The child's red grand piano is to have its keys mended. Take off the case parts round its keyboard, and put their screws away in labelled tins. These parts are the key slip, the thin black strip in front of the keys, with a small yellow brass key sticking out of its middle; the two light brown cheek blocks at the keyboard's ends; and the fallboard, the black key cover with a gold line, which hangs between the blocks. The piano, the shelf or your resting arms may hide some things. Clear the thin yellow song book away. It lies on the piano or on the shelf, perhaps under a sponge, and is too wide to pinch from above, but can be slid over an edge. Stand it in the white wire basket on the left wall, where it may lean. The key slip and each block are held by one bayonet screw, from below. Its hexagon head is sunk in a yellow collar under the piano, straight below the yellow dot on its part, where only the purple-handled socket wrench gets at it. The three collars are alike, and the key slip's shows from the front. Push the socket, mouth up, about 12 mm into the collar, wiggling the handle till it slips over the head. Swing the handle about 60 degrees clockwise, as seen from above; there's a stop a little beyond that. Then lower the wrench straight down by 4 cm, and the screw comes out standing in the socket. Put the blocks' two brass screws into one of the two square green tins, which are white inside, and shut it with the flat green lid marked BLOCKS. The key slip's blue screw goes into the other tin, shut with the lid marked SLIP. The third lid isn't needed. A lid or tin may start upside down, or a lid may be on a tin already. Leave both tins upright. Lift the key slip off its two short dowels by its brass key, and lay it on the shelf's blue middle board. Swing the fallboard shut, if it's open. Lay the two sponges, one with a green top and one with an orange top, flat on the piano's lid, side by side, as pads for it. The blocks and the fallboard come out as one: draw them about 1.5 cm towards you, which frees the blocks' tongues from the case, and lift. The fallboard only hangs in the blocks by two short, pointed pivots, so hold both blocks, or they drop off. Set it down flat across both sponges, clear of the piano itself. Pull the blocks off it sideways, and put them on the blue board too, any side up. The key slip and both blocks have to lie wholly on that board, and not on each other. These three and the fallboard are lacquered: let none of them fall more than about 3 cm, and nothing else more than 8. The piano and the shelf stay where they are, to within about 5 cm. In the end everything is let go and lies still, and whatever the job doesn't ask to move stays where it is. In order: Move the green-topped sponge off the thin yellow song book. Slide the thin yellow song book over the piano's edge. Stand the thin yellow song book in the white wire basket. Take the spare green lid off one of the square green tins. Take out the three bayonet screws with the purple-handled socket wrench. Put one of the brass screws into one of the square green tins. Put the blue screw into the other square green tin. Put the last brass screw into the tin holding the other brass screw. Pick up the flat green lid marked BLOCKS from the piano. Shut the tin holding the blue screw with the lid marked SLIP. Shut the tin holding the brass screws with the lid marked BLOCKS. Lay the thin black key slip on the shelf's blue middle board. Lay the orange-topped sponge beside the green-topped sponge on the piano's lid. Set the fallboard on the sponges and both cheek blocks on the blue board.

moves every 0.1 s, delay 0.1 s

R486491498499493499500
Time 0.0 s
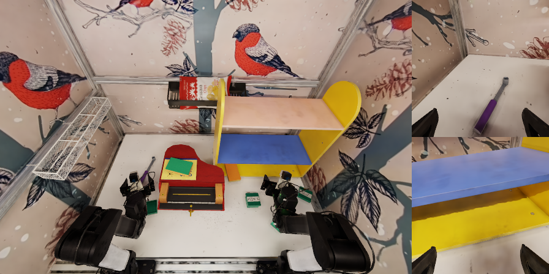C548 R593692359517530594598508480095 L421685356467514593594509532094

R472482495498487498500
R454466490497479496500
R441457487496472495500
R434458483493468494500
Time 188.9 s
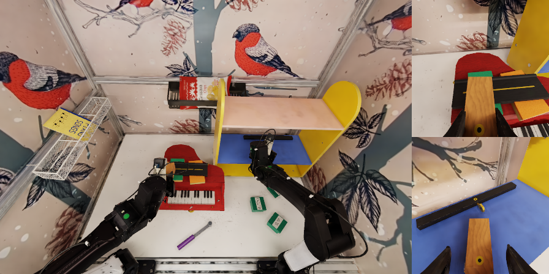C548 R577663383546539580587501450063 L468650340513541590599500486031

R505499433484490499500 L556494498502497499490
R525504430475482499500 L560491511504497496490
R534499428471474500500 L564493518504500496490
R530497427468468500500 L570493520504504496490
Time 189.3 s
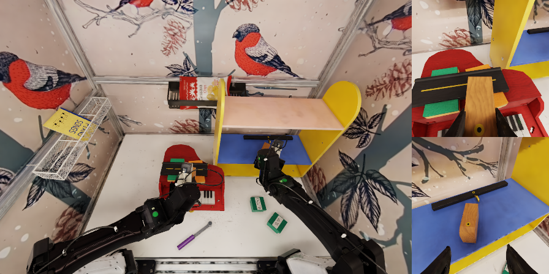C548 R577654367538542582590502457063 L488652337516544588598502481031

R518505426464463500500 L570493522504506496490
R511508426462459501500 L571494524504507496490
R508514428461457502500 L564496535503506497490
R506518428461455505500 L559499543503506497490
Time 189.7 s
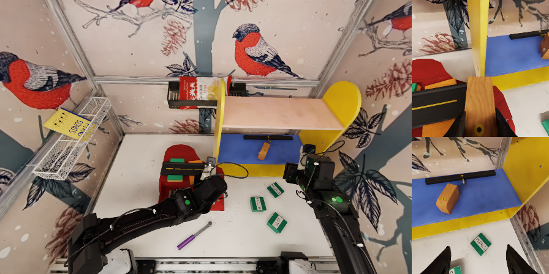C548 R595643343519561576598494480063 L512654347521543588597501477031

R491522449469462507500 L553501551503506498490
R477524469478470509500 L546504557503506499490
R468524484485477509500 L542509559501506501490
R476516489491486508500 L540513557500507503490
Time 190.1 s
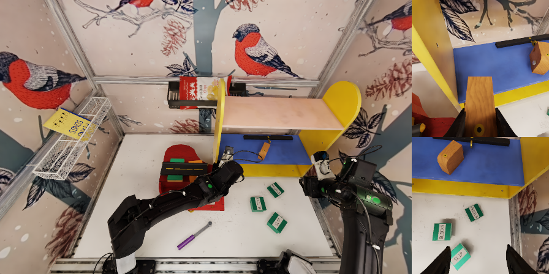C548 R601644330503578563600492504063 L528657361525542587596500473031

R483512493493492507500 L539513554500507503490
R487510495494494506500 L537513551499507503490
R490509497494497505500 L529515537500506502490
R494507498496498504500 L522517525502505500490
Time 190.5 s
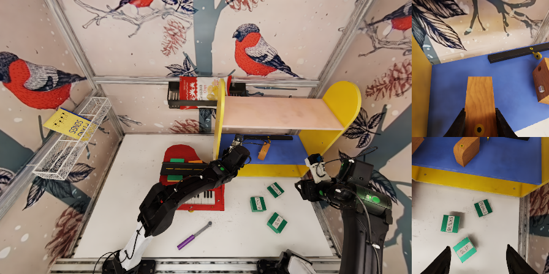C548 R596646327493581558599497516063 L542662383529541587595499469031

R497503499498500502500 L510519507500504502490
L505515500500503502490
L503505498
L501501499
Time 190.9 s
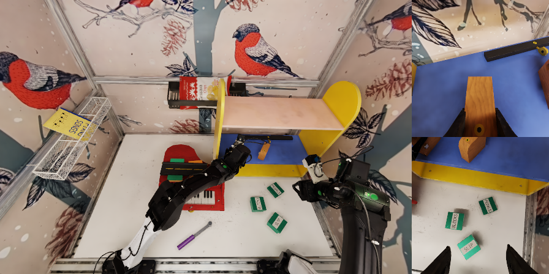C548 R594648327490582556598500517063 L545669386530543585594501466031

hold
hold
hold
hold
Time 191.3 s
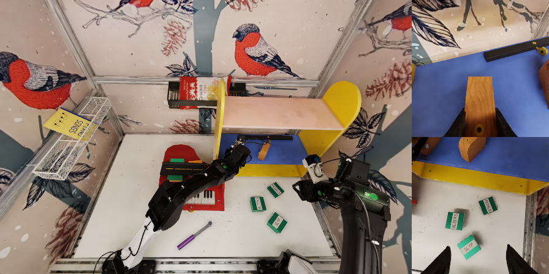C548 R594648327490582556599500517063 L545669387531542585594501466031

hold
hold
L500500498
L499500498
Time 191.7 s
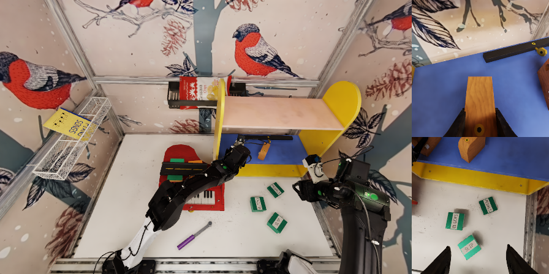C548 R594648327490582556599500517063 L546669387531541585594501465031

L499500498
L499500498
L499500498
L499500498
L499500498
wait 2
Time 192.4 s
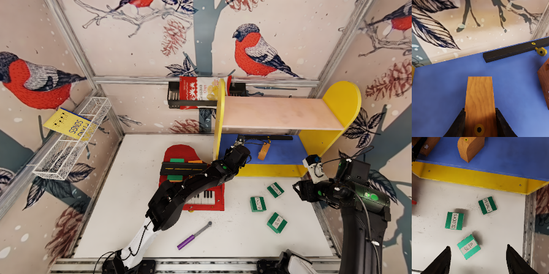C548 R595647327491582556599500516063 L546669387531541585594501465031

L500500499499501500533
L500500499500500500533
L500500499500500500528
L500496500
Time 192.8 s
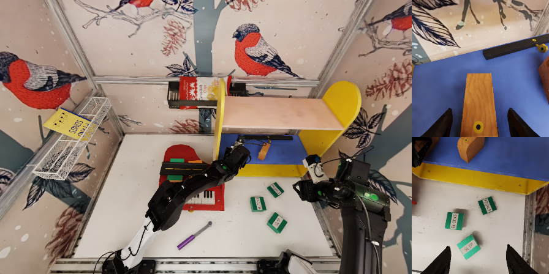C548 R595647327491582556599500516063 L545671386531543585593502465062

L501493501
L501493501
L501493501
L499484490502500497500
L497474479503499496500
L492473470503498496500
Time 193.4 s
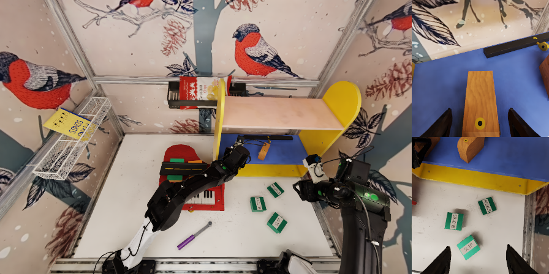C548 R595647327491582556599500516063 L545671386531544584593502465062

L491474465503498495500
L492489472501498497500
L492505483500499499500
L495512496
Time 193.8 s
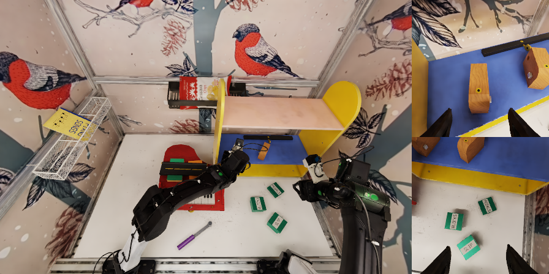C548 R595647327491582556599500516063 L541662375533542585593501464062

L498514500
L501507502
L502504503
L501504503
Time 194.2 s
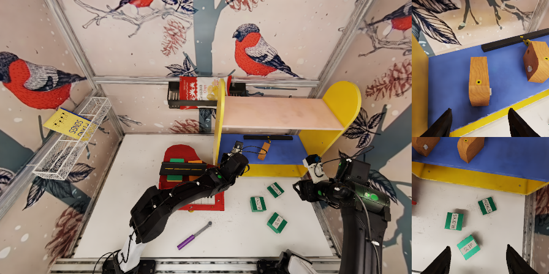C548 R595647327491582556599500516063 L540664372533542584593502463062

L501504503
L501505502
L501506502
L492505488497498503527
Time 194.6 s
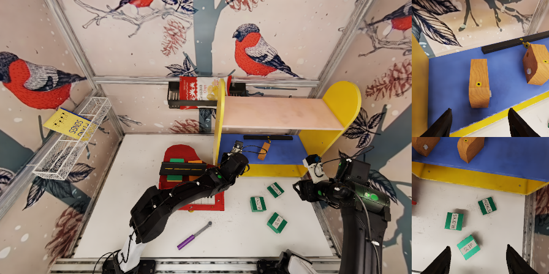C548 R595647327491582556599500516063 L540663373533541585593501464062

L484504473495499505527
L468495456493498506514
L458479443493498504500
L447467443493498502500
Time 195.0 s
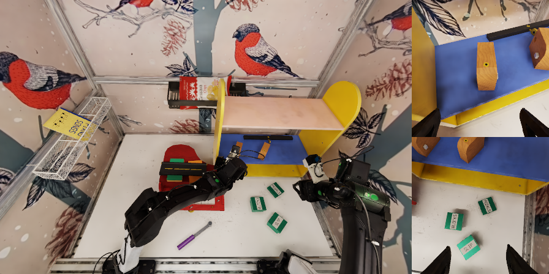C548 R595647327491582556599500516063 L534666365529547584594504465089

L438469448493497502500
L429484458490496504500
L423500465486496506500
L421508467484496507500
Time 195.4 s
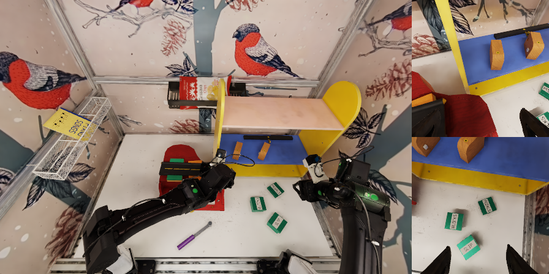C548 R595647327491582556599500516063 L516652349529549582594499467089

L420509467484497508500
L422508464484498508500
L424507462484500509500
L423510463483500509500
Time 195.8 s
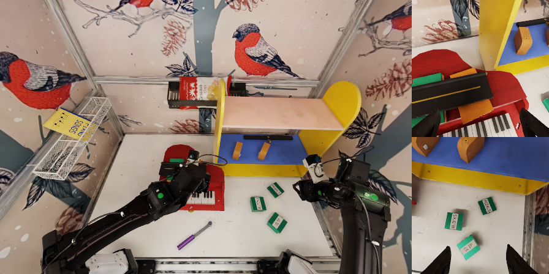C548 R595647327491582556599500516063 L491648341524557579596498473089

L423513463482501509500
L424516465481501509500
L426516466481503509500
L428515471481504508500
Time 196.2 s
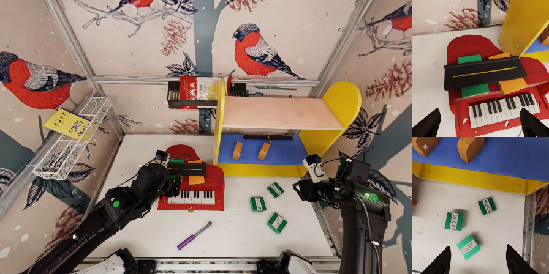C548 R595647327491582556599500516063 L465644335517564575598497481089

L431512474482506506500
L435512478482508504500
L441510481482511502500
L445509484485513502500
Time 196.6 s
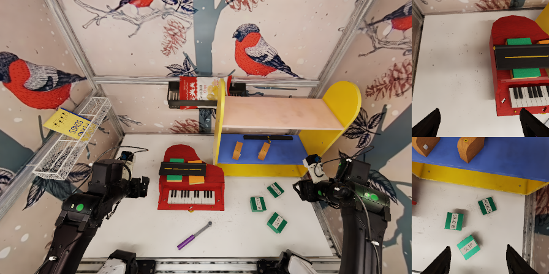C548 R595647327491582556599500516063 L438646331505573568600500492089

L446507487487514501500
L473507491491516500500
L499503493495516498500
L519500495498516497500
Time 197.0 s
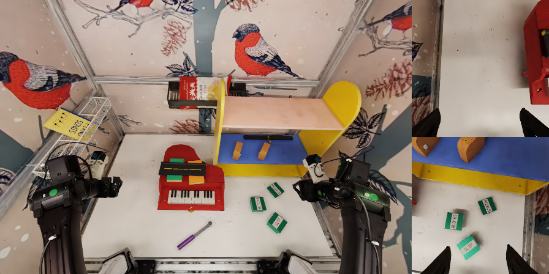C548 R595647327491582556599500516063 L412648329500582557600503495089

L518497494500511496500
L514497496500508496500
L513497496499506496500
L510498497499505496500
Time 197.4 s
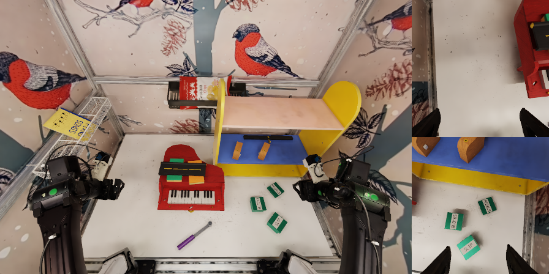C548 R595647327491582556599500516063 L415648328506582556599502486089

L506499498499503497500
L503501499
L501502500
hold
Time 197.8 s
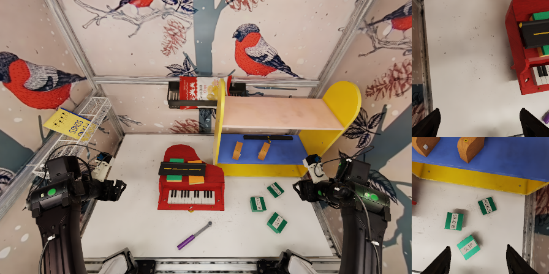C548 R595647327491582556599500516063 L417647327510582556598500482089

hold
hold
hold
hold
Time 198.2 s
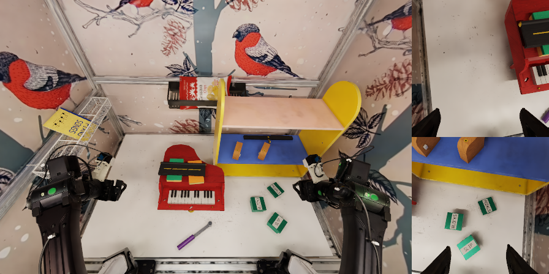C548 R595647327491582556599500516063 L417648327511583555598499482089

hold
hold
hold
hold
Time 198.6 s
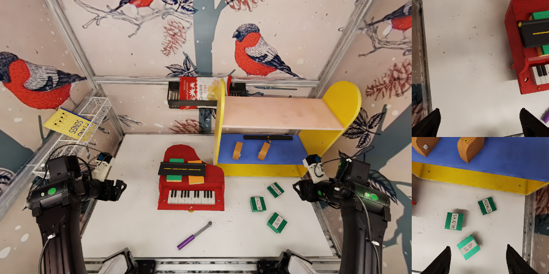C548 R595647327491582556599500516063 L417648327511583555598499482089

hold
hold
hold
hold
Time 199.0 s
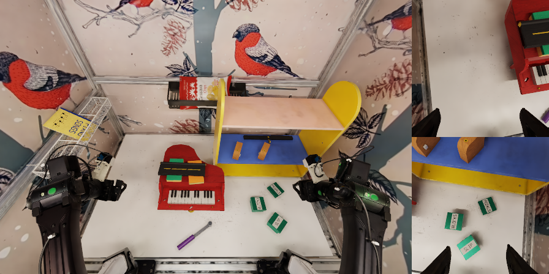C548 R595647327491582556599500516063 L417648327511583555598499482089

hold
hold
hold
hold
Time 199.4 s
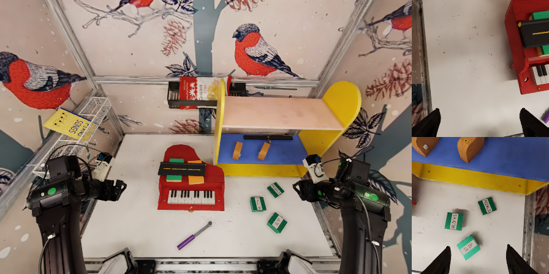C548 R595647327491582556599500516063 L417648327511583555598499482089

done
